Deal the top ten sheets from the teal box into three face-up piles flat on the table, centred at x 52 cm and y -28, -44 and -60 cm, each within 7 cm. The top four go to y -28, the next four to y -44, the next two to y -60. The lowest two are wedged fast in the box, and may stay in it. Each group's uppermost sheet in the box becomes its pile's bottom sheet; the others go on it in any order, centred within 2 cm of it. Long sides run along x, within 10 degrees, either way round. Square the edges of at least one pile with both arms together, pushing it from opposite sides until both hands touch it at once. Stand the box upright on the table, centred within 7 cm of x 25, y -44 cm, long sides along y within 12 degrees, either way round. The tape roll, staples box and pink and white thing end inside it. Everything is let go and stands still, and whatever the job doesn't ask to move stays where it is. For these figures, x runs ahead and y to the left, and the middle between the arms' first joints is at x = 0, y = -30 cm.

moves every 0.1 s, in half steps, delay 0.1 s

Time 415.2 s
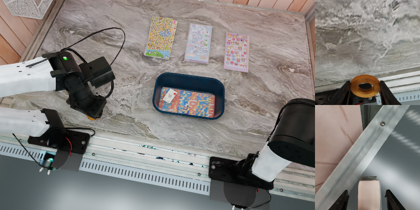C565 R622678224521584450409498458057 L449668322500600500590500457045

R498500498500500500495 L551468510
R496500499500500500490 L573458516
R498500500500500500491 L556472513
R498500502500498500490 L549478510
R498500502500498500490 L553476509
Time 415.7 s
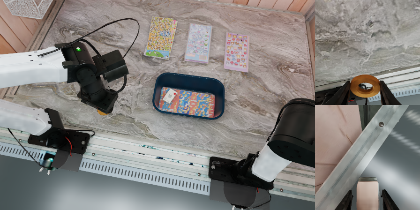C565 R622678224521584450409498459042 L460661325501600501590499456045

R498500502500498500490 L570468514501500504500
R498500502500500500493 L553480509
R498500502502500500490 L551488510502502502500
R499500504502500500490 L553494511503504504500
R499500504502500500490 L573492520505508503500
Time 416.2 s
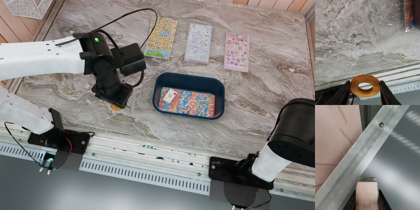C565 R622678224521584449409498459030 L473656326502600501589499454045

R499500504502500500495 L559496517504506501500
R499500504502500500495 L557496519506506501500
R499500504502500500495 L561496520506508501500
R499500504502500500505 L581492526508510500500
R499500504 L559500520509508502500
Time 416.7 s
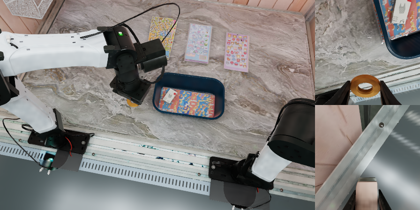C565 R622678224521584449409498459030 L489653329504600502587497450045

R499500504 L555500519509510504500
R499500504 L559498520509510504500
L579494527509512502500
L557502521507510503500
R498490502 L553510520505510505500
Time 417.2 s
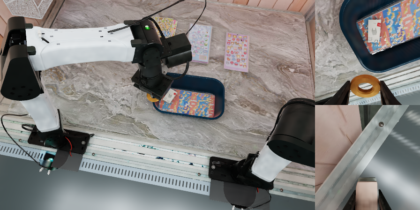C565 R622678224521584450409498458030 L502650332507600505584497446045

R496482503 L555516519506508507500
R496472503 L577518525506508507500
R502474498 L555520519506506507500
R502456498 L551524518506506507500
R504436497 L553526518504504507500
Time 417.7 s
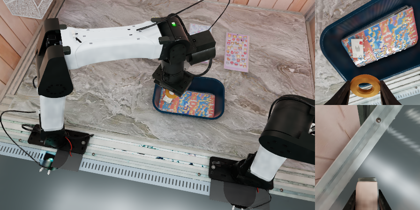C565 R619676226519585452409497458030 L516651335507600505583497444045

R505420497495500495500 L570528522506504507500
R507430494495500495500 L555530519504504507500
R500444500 L521530512504502509500
R495452505 L497520507502502510500
R499448504 L493514507504502507500
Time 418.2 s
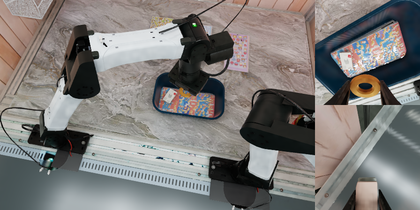C565 R618666227520585451409498458030 L526653337507600506582498443045

R502446502 L495514507504502507500
R504454499 L498514509503502505500
R506460499 L500516508503502505500
R508462498 L500516508505502505500
R509460496495500497500 L500516508505502505500
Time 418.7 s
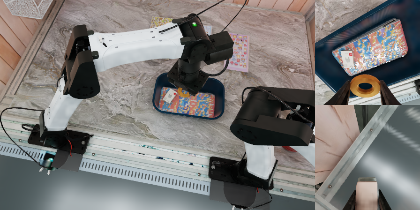C565 R616661228519586452409497459030 L525653337506600505582498443045

R511458496493500495500 L500516510505502505500
R511460494493500495500 L500516510503502505500
R511466494493500495500 L500516510503502505500
R512470489493502495500 L502516508503502505500
R514474489493502495500 L500520508503502505500
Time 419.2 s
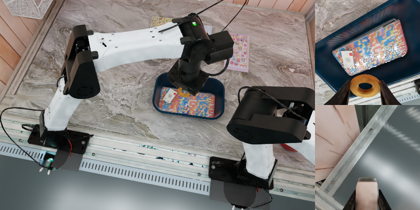C565 R615658230519586453409497458030 L526652337506600506582498443045

R516472489493500493500 L500522508503502505500
R516474487493500493500 L500522508503502505500
R516474487493500493500 L500522508503502505500
R516474487493500493500 L500522508503502505500
R516474489493500493500 L500522508503502505500
R516474489493500493500 L500522508503502505500
R516474489493500493500 L499518506
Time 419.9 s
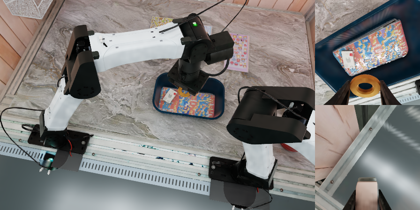C565 R615658230519586453409497459030 L525653337505600506582499443045

R516474487493500493500 L501510506
R518474486491500494500 L501504504
R516476487493500495500 L501504504
R512480489493500495500 L501504504
R512480489493500495500 L501504504
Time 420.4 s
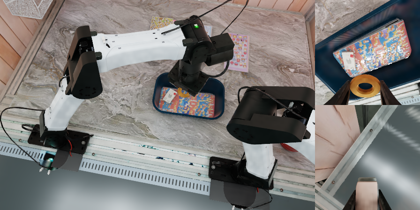C565 R616657229520586453409498458030 L525654337504600507582501443045

R510482490493500497500 L501504504
R510484490493500497500 L500504502
R510484490493500497500 L500504502
R510482490493500497500 L500504502
R510482490493500497500 L500504500
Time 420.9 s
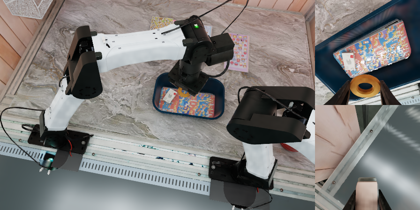C565 R616657229520586452409498458030 L526654338504600507582501442045

R510484490493500497500 L500504500
R510484490493500497500
R510484490493500497500
R510484490493500497500
R510484490493500497500
R511486492493500497500
R507490493
R505494495
R505496495
R505496495
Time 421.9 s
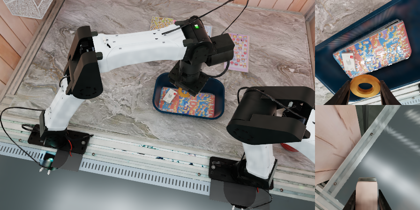C565 R617655229520585451409497458030 L526654338504600507582501442045

R502470510502492489500 L509528502
R501444524507484482500 L517554505
R499428537509478476500 L524570505
R497424546512474477500 L521568504
R493434555516470480500 L517556503
R491444557519468484500 L513542503503500493500
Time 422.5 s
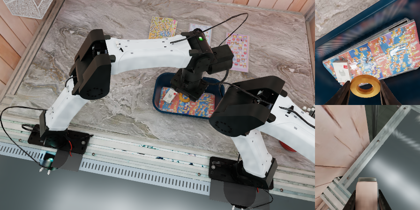C565 R617641233537580454414511450030 L527667338501600506582503442045

R496442562512464489500 L515534503503500493500
R502442567505458495500 L515530503503500493500
R505446564500458498500 L513524501501500494500
R505444562496458501500 L508524500
R503442563494458501500 L506524501
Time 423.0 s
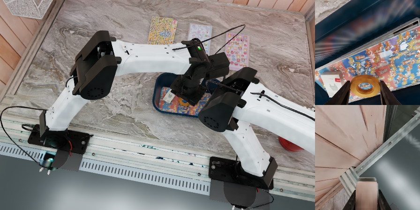C565 R617628241550578462425517436030 L528673338503600507582502442045

R504444558494460501500 L508520500
R505448562492456500500 L506512499
R506452568492452500500 L506506499
R503470555494462501500
R505472556494460499500 L502502498500500498514
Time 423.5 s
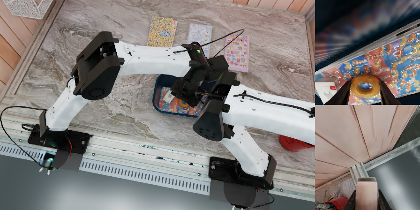C565 R618614253562573471446512417030 L528676338503600507582502442045

R509476562493456497500 L502502498500500498508
R515468572491448496500 L500498498500500498510
R518464576490446492500 L501496496
R514468569491452494500 L501464496
R509476562493458495500 L501436496
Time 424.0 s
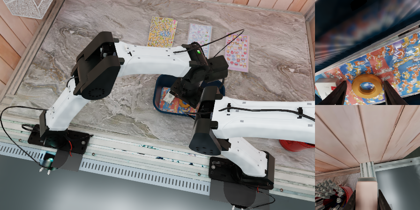C565 R620607265571569486473507404030 L528676339503600508582502442057

R505482556495462495500 L504406497
R504490538497472496500 L504412497
R501494543498472498500 L491408496
R498496551498468498500 L476406495
R494494562498462498500 L474392495
